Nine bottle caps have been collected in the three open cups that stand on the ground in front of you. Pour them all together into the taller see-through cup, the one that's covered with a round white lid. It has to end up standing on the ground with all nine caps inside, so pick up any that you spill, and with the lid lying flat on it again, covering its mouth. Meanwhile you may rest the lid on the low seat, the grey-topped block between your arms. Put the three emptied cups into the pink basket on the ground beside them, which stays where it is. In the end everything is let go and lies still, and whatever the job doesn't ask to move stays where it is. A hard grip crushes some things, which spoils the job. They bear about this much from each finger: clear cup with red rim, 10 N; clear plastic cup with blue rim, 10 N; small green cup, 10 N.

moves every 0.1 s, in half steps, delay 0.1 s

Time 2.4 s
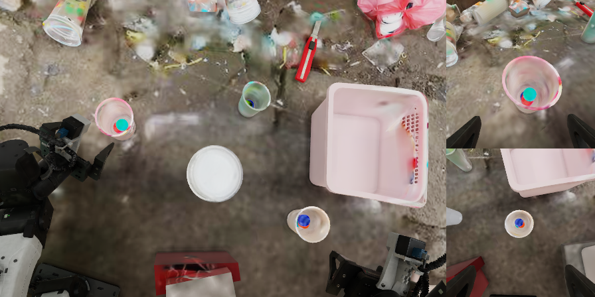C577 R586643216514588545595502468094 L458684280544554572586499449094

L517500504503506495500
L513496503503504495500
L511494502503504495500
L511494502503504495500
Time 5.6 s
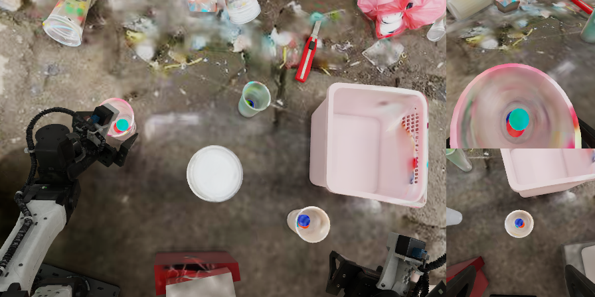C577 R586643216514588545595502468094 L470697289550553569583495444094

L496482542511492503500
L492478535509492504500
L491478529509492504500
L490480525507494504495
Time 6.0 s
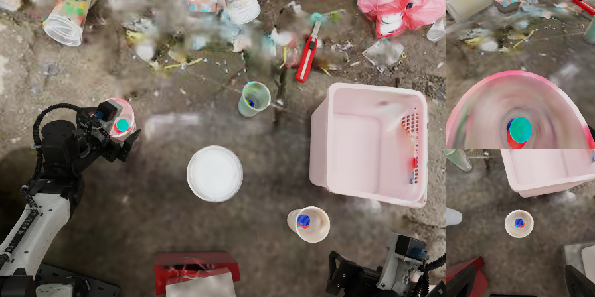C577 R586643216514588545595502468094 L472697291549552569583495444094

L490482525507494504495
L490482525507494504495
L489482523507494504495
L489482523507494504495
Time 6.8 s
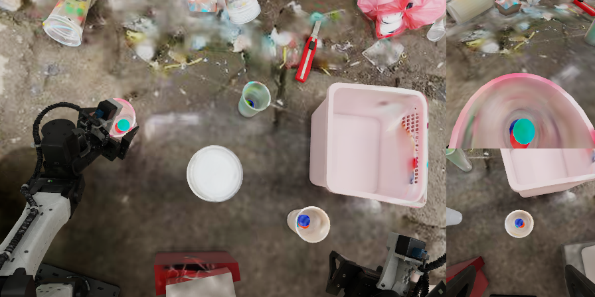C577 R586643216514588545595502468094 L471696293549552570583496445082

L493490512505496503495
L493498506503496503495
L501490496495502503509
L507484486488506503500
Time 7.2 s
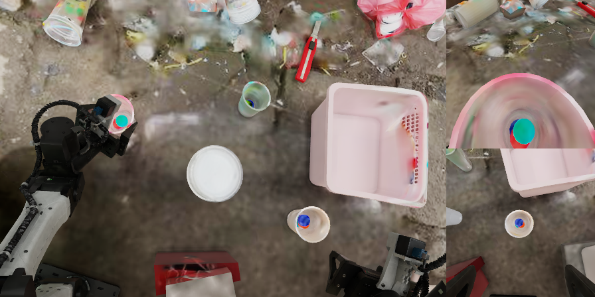C577 R586643216514588545595502468094 L471695294547551572584498446082

L535474492490518502500
L562466493496528501500
L570466491500532500500
L580482491498536499500
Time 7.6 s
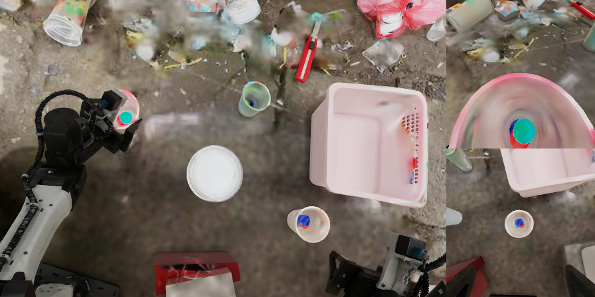C577 R586643216514588545595502468094 L475691296551552569581498442082

L584504492494538499500
L589516493490538500500
L594520490490540500500
L592516488490540502500
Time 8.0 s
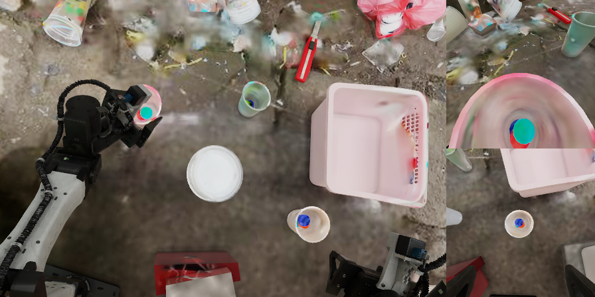C577 R586643216514588545595502468094 L488689298561551560571499429082

L588512489492538502500
L587510487492538500500
L589508487490540500500
L585506486490538500500
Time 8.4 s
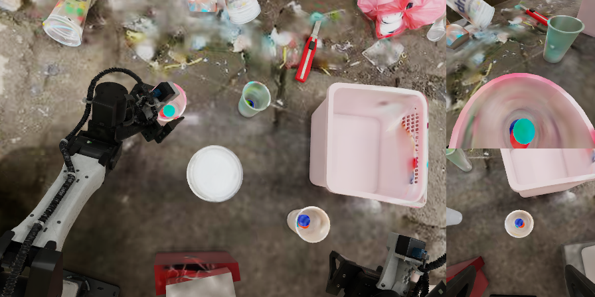C577 R586643216514588545595502468094 L502689300570552549558499418082

L585502488494538499500
L585502488496536499500
L575506488496532499500
L563518489498528499500
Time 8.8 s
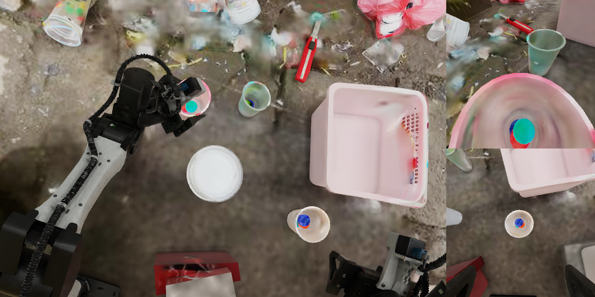C577 R586643216514588545595502468094 L516687302577551538544500410082

L551530488498524499500
L532538488496518499500
L521540487496514499500
L511528485498510499500
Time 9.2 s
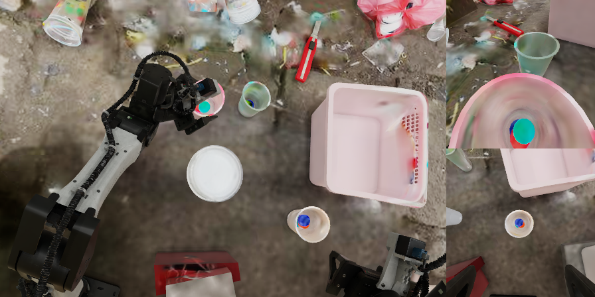C577 R586643216514588545595502468094 L523691303580551532537499407082

L509520486500510498500
L507514486500510498500
L506516482498508499500
L506518482496508499514
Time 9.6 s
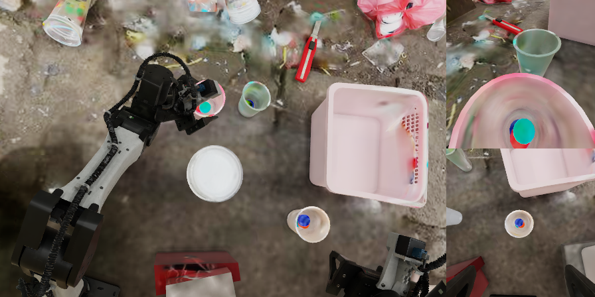C577 R586643216514588545595502468094 L524692303580551532537500407082

L506518482496508499512
L504518481496508499507
L504520481496508499500
L504520481494508499500
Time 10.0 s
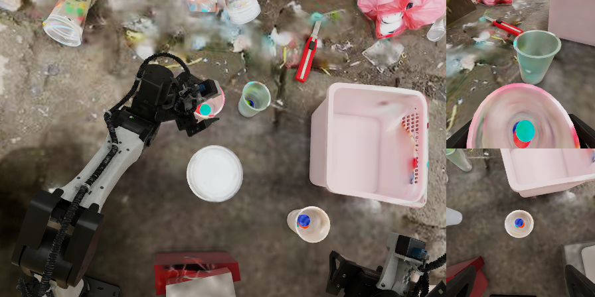C577 R586643216514588545595502468094 L524692303580550532536501407093

L503522479494508499500
L494518475492508500500
L484514469490508500500
L466500461488508501500
L447486453486506501500
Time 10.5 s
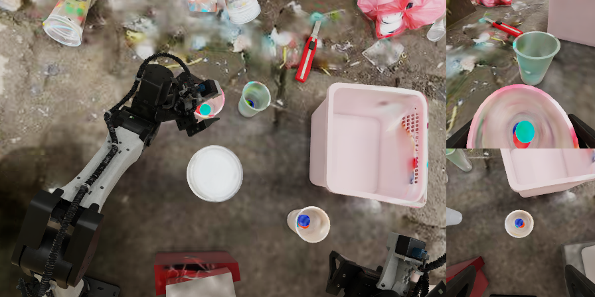C577 R586643216514588545595502468094 L524692303581550531536501407093

L433458452481502488500
L427428460480498476500
L446434466484498475500
L457458465474498471500
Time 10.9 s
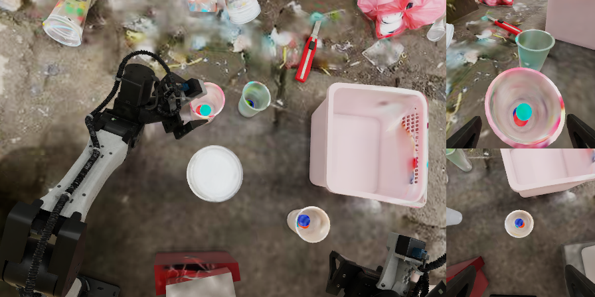C577 R586643216514588545595502468094 L515687301582548531538495408093

L464480463469498466500
L462494462462496462495
L458490463459496458495
L460480462459496457495
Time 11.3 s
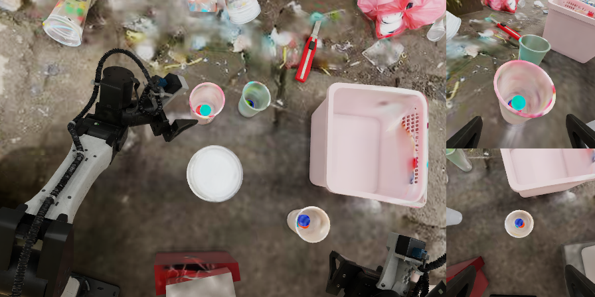C577 R586643216514588545595502468094 L509687298587541529541476412090

L465474457459496457495
L469472448457498459495
L469466442456498461495
L468456438458498461495
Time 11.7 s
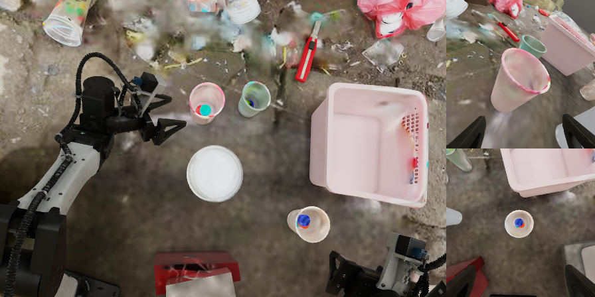C577 R586643216514588545595502468094 L503688295591531527540451423083

L469452431456496463495
R502500510511494495500 L471452425454496464495
R507498519523490492500 L475452422455498466495
R507518521533482490500 L480454418455498466495
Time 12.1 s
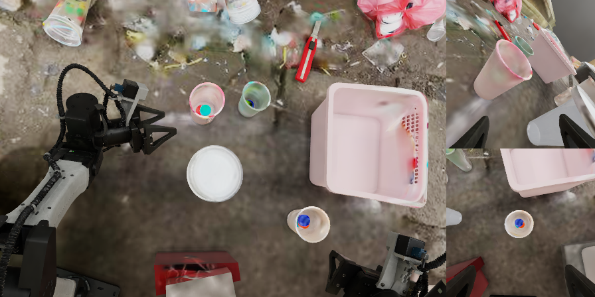C577 R586645216513588546595502468094 L499685287594522527534429438076

R509524520544478485500 L482458416453500466495
R508540517547476482500 L486462415453500468495
R508544523551472479500 L486464417453500468495
R509520529545476481500 L489470437468502477495
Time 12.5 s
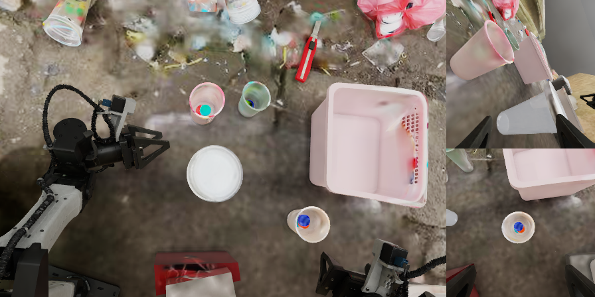C577 R587656214513582556596503473094 L497681276596513526524412458068

R505518530545474481500 L491472438470502478495
R503522528547472480500 L491472436468500479495
R496528519541472484500 L490478434471500480495
R501530514541478482500 L493478438471498480495
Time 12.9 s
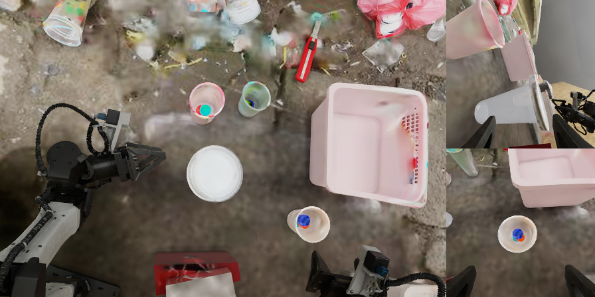C577 R587666214511572568598503481094 L496678268596508526514404474061

R509528512542482479500 L496480441471498480495
R514536505540486480500 L500484440469496481495
R510530514531488484500 L502486450473494484495
R505516528523488486500 L507488461478494487495
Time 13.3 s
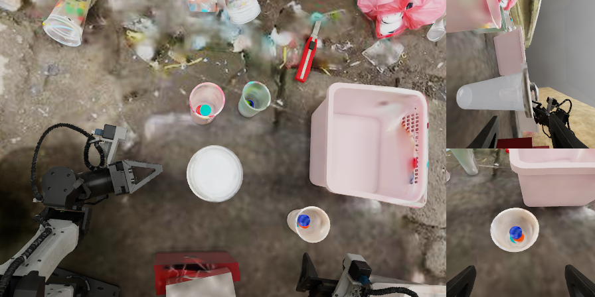C577 R588679211512564576599502483094 L495677260597503526506401490054

R502506533518490489500 L509490471483494490495
R501508529515492492500 L507494478486492493495
R496512526512492497500 L504496481490492494495
R497506521510494500500 L501498485493492496495
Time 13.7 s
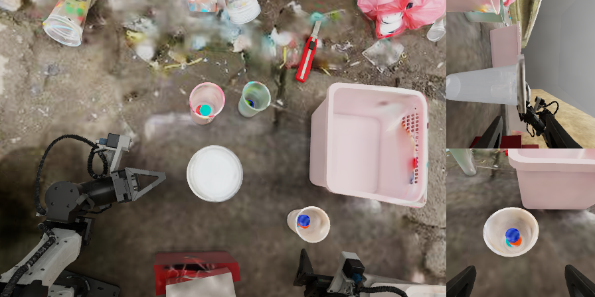C577 R589683213512560579599499485094 L497675256596501526501400498047

R495502520508494500500 L503504487493496498500
R492500518506494501500 L507506486
R490506517505494503500 L511508485496500499500
R489510513503496505500 L511510485
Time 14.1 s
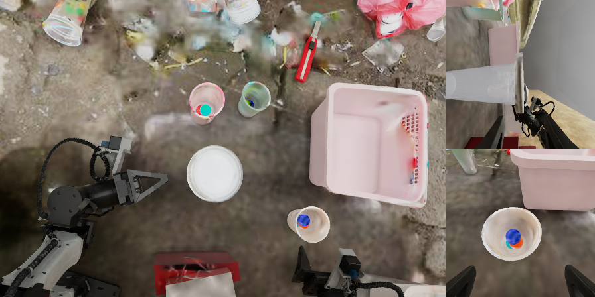C577 R589685215511559580599499487094 L499675255596500527500400500043

R489512513503496505500 L511512487494500501500
R491508513 L507516488492500502500
R495502512 L502518491492498502500
R496498509 L497518495492496502500
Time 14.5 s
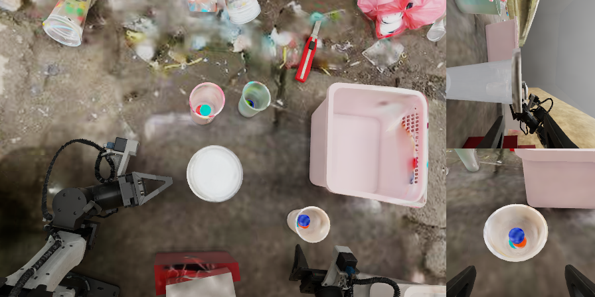C577 R588687215509560579599501488094 L501674254597499525499400499043

R496496509 L497518495492496502500
R496496509 L497518495492496502500
R496498507 L497518495492496502500
R496498507 L497516495492496502500
R494498508 L497516495492498502500
R496496509 L496518493492498502500
R496496509 L496518493492498502500
R496496509 L496516493492498502500
R496496509 L496516493492498502500
R496496507 L496518493492498502500
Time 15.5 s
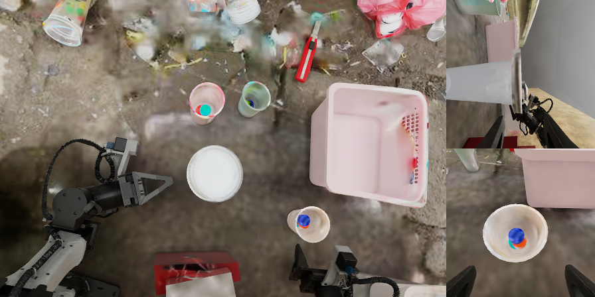C577 R588688215509560579599501488094 L501674254597499525499400499043

R496496507 L496516493492498502500
R495498505 L496518493492498502500
R495498505 L496518493492498502500
R495498503 L496518493492498502500
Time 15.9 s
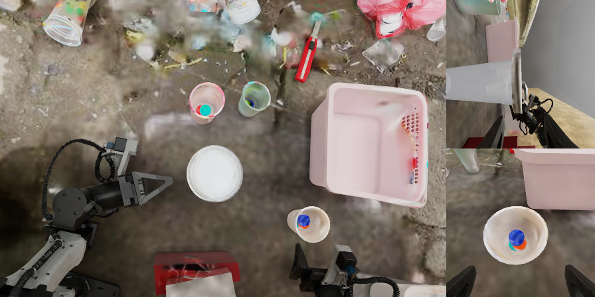C577 R588687216509559580599501488094 L501674254597499525499400499043

R495498503 L498516492492498502500
R495500503 L496518493492498502500
R497500503 L497516495494498501500
R497498503 L497514495494498501500
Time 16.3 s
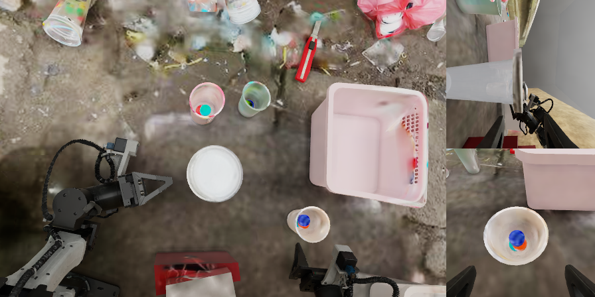C577 R588687216509559580599501488094 L501674254597499525499400500043

R497498503 L497514495494498501500
R497498503 L497512495
R497498503 L499512494
R497498503 L499512494
R496498501 L497512495
R496498501 L497512495
R496498501 L497512495
R496498501 L497512495
R496498501 L497512495
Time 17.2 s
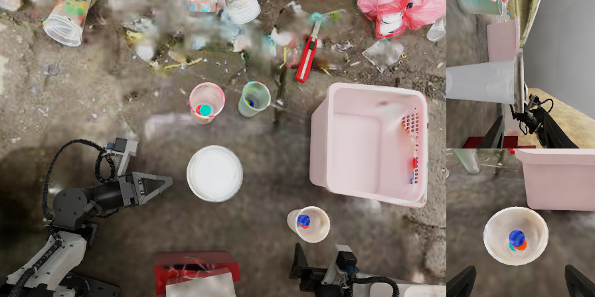C577 R588687216509559580599501488094 L501675254597499525499400500043

R496498501 L497510497
L500506498
hold
hold
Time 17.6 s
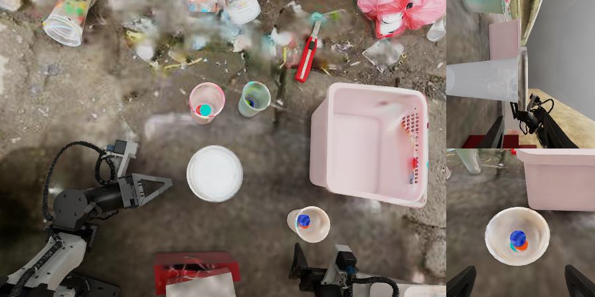C577 R587687216508559580599502489094 L501676253597500526500400502043

hold
R511498518503504495500 L508500506498496500500
R523496534508506492500 L515500513496494501500
R521514553506506492500 L530494515498496500500
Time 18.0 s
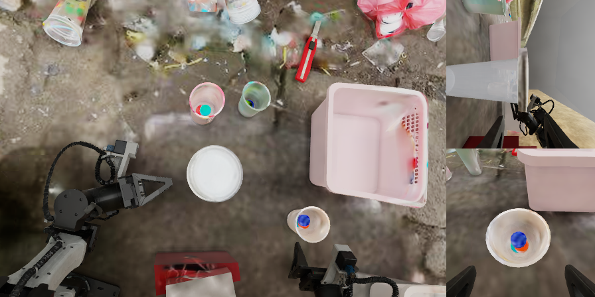C577 R587687218508558581599502489094 L501676253596500526500400502043

R521534563504508493500 L540488519
R520528549502508491500 L532486521
R522526540502510491500 L528490524
R524520538504510491500 L526498522
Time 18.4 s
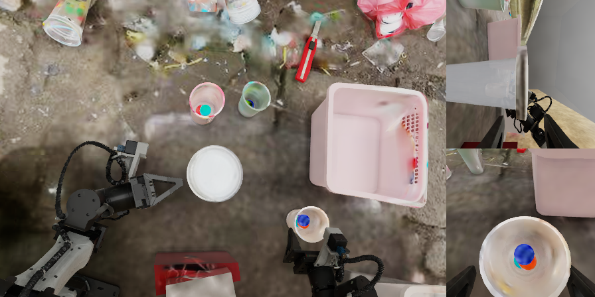C577 R586693225505558581600503492094 L506676253597501526500400503043

R519526535501508494500 L529502520499498502500
R515530529497506495500 L529500520
R517520520499508494500 L523498519500500502495
R516514515499506494500 L518498516500500502495
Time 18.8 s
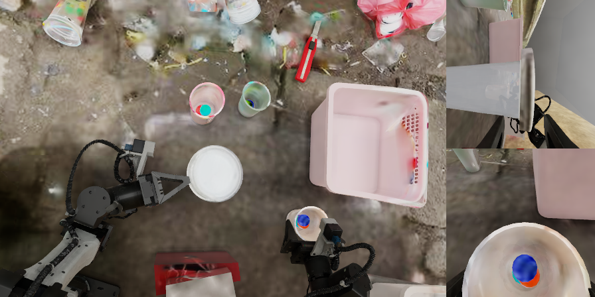C577 R586698230504559581600504492094 L510677254596502526501400505042

R516508508499508494500 L512496514502500501495
R515504504499506494500 L507494513502500501495
R515504501499506494495 L507494513502500501495
R515504501497506495495 L507492513504500501495
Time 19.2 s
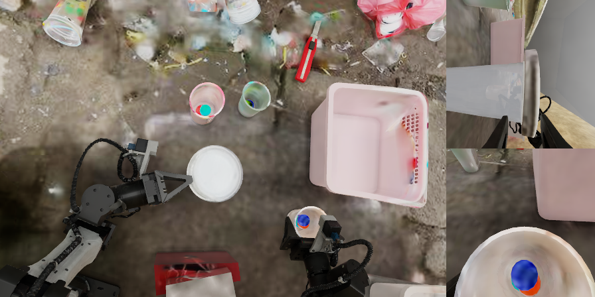C577 R586699231505558581600504492094 L511678255596503526501400506034

R512506499497506495495 L507490511504500499495
R512506499497506495495 L507490511504500499495
R512506499497506495495 L507490511504500499495
R512506499497506495495 L506490509506500499495
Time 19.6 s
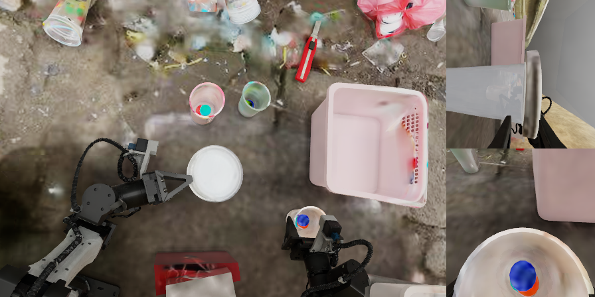C577 R586699231505558582600504492087 L512678255596503527502400507027

R512506499497506495495 L504490509504500499495
R512506499497506495495 L504492509504500501495
R512506499497506497495 L504494509502500501495
R510508498495504497495 L504494509502500501495
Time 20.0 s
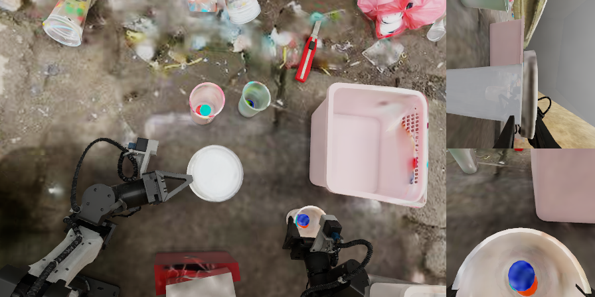C577 R587699232506557582600502491084 L512677255596502527501400505020

R505506497496504499509 L504496507502500501495
R503506497 L504498507500500502495
R503506497 L503500505500500502495
R503506495 L503502505500500502495
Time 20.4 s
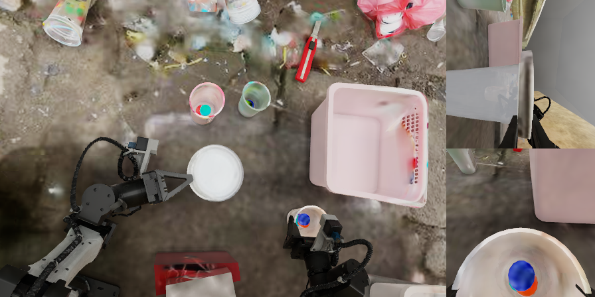C577 R587699232507557582600502490084 L512676255596502527501400504014

R503506495 L503502505500500502495
R503506495 L503502505499500502495
R502490489492502502500 L503498505499502502509
R499474486487502505500 L503492503497502503500
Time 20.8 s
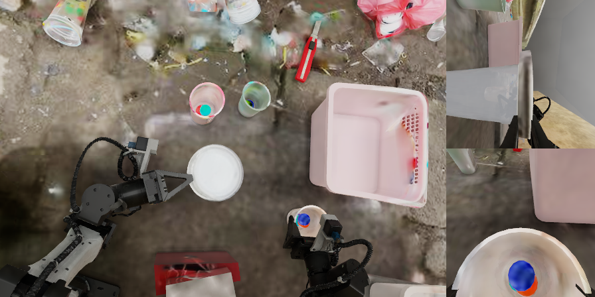C577 R587699232507557582600502490084 L512676255596502527501400504013

R502444489488506495500 L500486502495502503500
R506416499492510485500 L497480503493502506500
R510398506498510476500 L495476503493502504500
R511420503497510480500 L495480505495502503500
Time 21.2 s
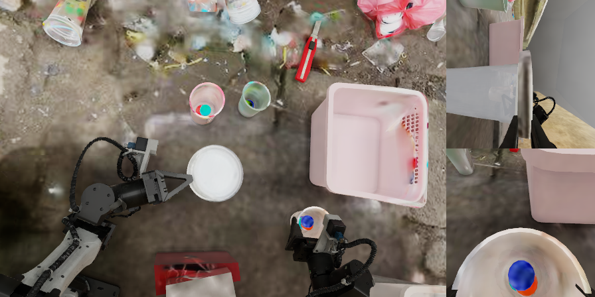C577 R587692231512560579599497487084 L512676255596504527502400507014

R501438504497508480500 L485474506499500502500
R487450507497506478500 L473466507500496502500
R477440514500504473500 L462458505500494500500
R478422518507506469500 L461454499
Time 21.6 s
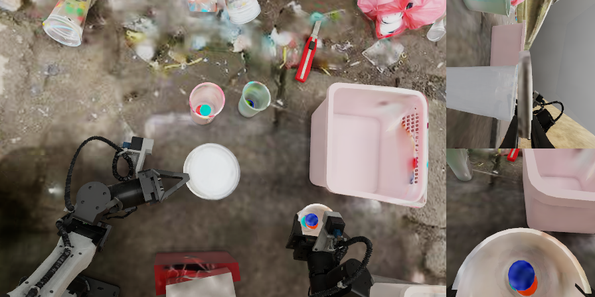C577 R585686233518560578598487487084 L509673256595506530503401510014

R477408522510506465500 L445464495498492500500
R473404523509508461500 L428474491494486501500
R473406523509510461500 L420480484494482501500
R474410527506510457500 L419488481492480502500
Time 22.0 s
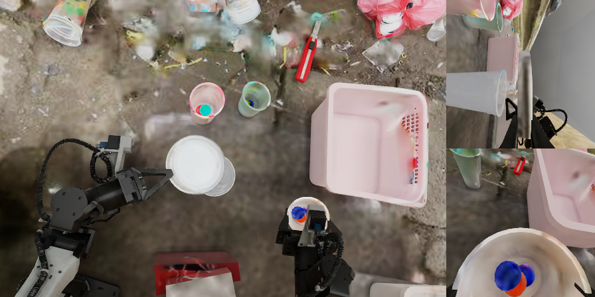C577 R576677238525554580595472489084 L499667257592504539501400508014

R474412529506512455500 L421494480490480500500
R475416533504510456500 L423494482490480500500
R472424538500510457500 L427494481492480500500
R471428540499512455500 L433494477492480500500
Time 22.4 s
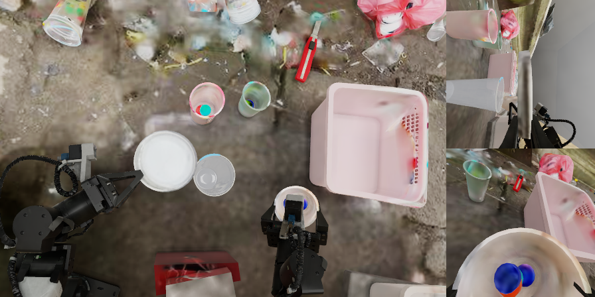C577 R567668244533547582589456489084 L484663257584504554499400508014

R465426541499510455500 L433494477491480498500
R484440527500510465500 L458500479489488498500
R485436524502512467500 L460490481493488498500
R478432526504512464500 L456478482496486499500
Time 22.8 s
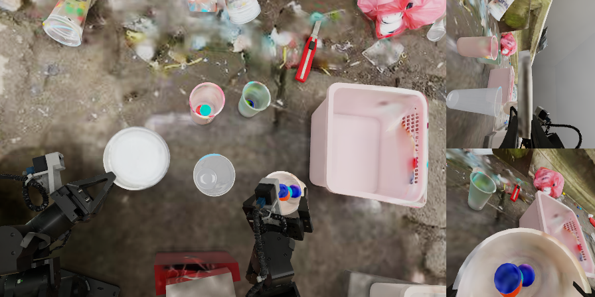C577 R559662250541541581580441490084 L473660255575504566498400508014

R456426538505508460500 L442460483502480500500
R470438528505508468500 L459462485502488501500
R473432525507510469500 L471458484504492501500
R468422528511512470500 L475456481507492502500
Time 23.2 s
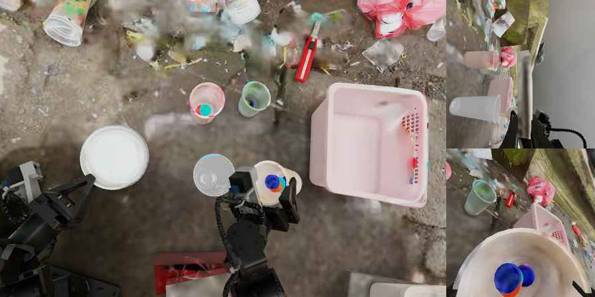C577 R552658255547535581569428491084 L464658254566503575496400507014

R449412537515510470500 L465454482507488504500
R461424528513510476500 L475458483507492502500
R466448523512508481500 L486460485507496504500
R470466520511508485500 L496466484507500504500
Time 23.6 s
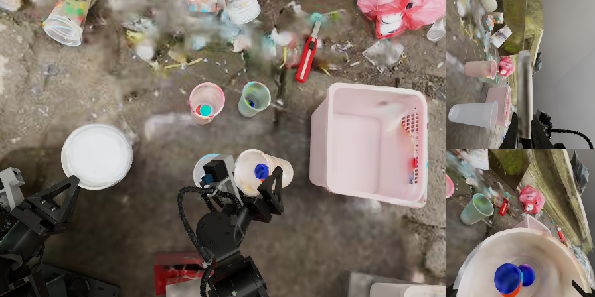C577 R543652260551527582560420488084 L458654253559502581496400505014

R462476524511506487500 L493470487507498504500
R464478523510504491500 L495468487507498504500
R481478515509504494500 L501468487507502504500
R496478509509506496500 L505470488507504504500
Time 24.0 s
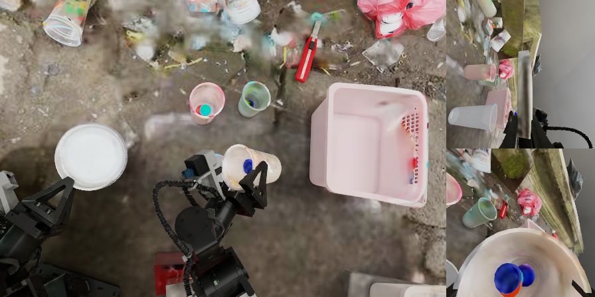C577 R537655262553523582554417488084 L456653253556502583497400505014

R503480505507506496500 L505472488507504504500
R503490503505504497500 L505472488507504504500
R502500501501504496500 L505472488507504504500
R502506500499502494500 L508472490507506504500
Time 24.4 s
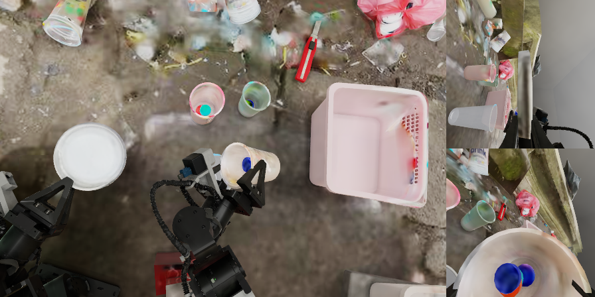C577 R536653263554521582554417485084 L456653253555502583497400505014

R502514500496502493500 L508472490507506504500
R501514498496502493500 L508472490507506504500
R502510500497502495500 L508472490507504504500
R502504500 L508472490507504504500
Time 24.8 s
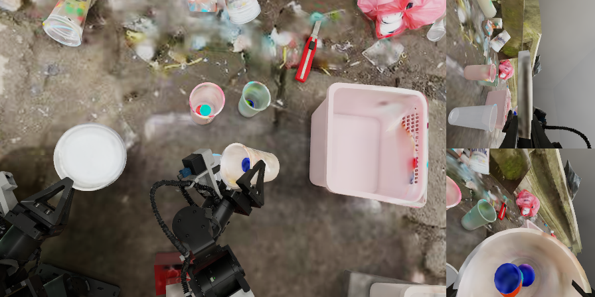C577 R536655263554521582553417486084 L456653253556502583497400505014

L506472490507504504500
L506472490507504504500
L506472490507504504500
L508472490507504504500
L506472490507504504500
L506476490505504505500
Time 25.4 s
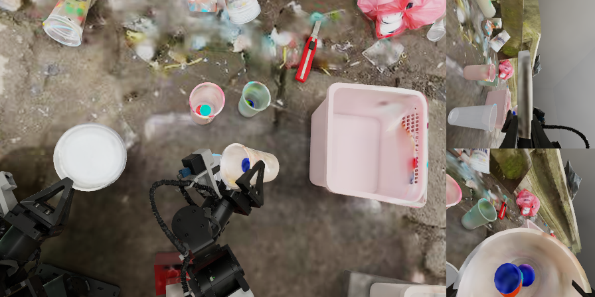C577 R536656263554521581553416486084 L456652252556501583497400504014

L506482492503504503500
L504484493
L504484493505504503500
L504484493505504503500
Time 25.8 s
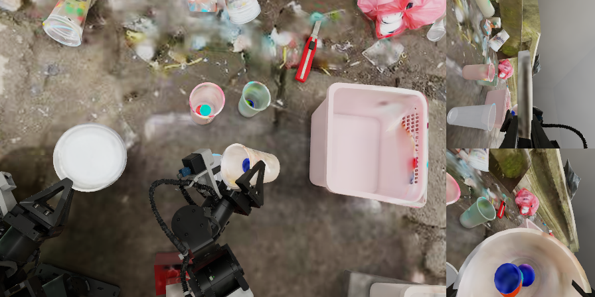C577 R537656263555521581551415487084 L456652252556501583497400504014

L504484493505504503500
L504484493505504503500
L504484493505502503500
L505484495505502503500
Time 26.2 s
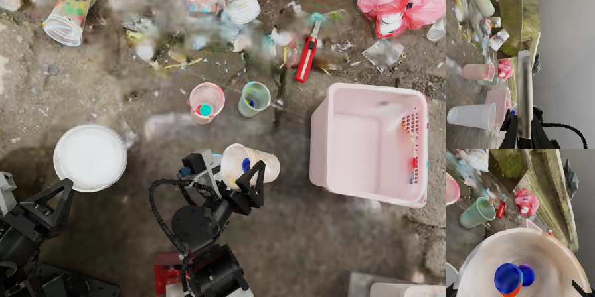C577 R537656263555520581551415486084 L457652252556501583497400504014

L505484495505502503500
L503484495505502503500
L503484495505502503500
L503484495505502503500
R500498498493498489500 L503484495505502503500
R500500498484496477500 L503484495505502503500
R495498497478494468500 L505484495505502503500
R493498498475494463500 L503484495505502503500
R493498498474492461500 L503484495505502503500
